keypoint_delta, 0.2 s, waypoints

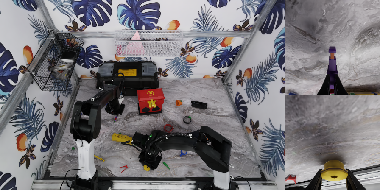R 24 877 227, -13 96 -24, 86 -1 -51, 40. L -162 844 522, -1 100 4, 96 2 -27, 8. Camera 900, 0 78 63, 100 0 0

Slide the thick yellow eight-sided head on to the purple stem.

R503485502533499475464500516 L508491489499498514515499511
